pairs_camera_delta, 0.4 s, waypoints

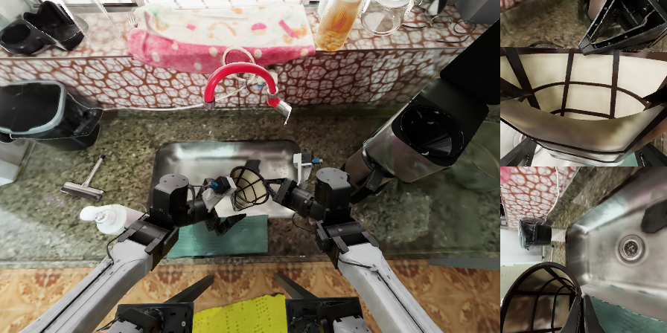R 48 47 547, -70 -32 63, 54 35 77, 5. L -45 98 556, 78 -10 61, 46 76 -46, 94. Camera 679, 1 -39 -92

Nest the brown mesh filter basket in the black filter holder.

R: position x=+0 y=+0 z=+0 rotation rx=-0.4 ry=+0.1 rz=+0.0 grip=-5 | L: position x=-40 y=+7 z=-30 rotation rx=-0.3 ry=-0.1 rz=-0.2 grip=+1
